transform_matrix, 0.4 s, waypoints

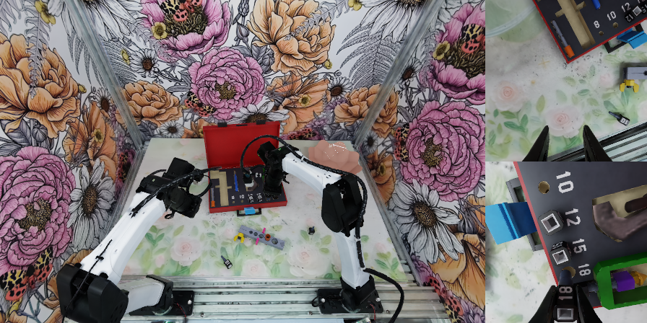R 372 -63 86, 2 13 -99, 99 -14 0, 21. L 252 216 186, 31 -14 -94, -41 -91 0, 33. Camera -137 54 881, 65 -1 -76, -1 -100 1
right matrix: 0.140 0.990 0.018 0.372 0.981 -0.141 0.129 -0.063 0.131 0.000 -0.991 0.086; gripper: 0.021
left matrix: 0.858 -0.411 0.308 0.252 -0.388 -0.911 -0.136 0.216 0.336 -0.003 -0.942 0.186; gripper: 0.033

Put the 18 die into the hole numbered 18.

right matrix: 0.148 0.989 0.022 0.375 0.981 -0.149 0.122 -0.064 0.124 0.003 -0.992 0.077; gripper: 0.000
left matrix: 0.857 -0.411 0.309 0.252 -0.388 -0.911 -0.136 0.216 0.338 -0.003 -0.941 0.186; gripper: 0.034
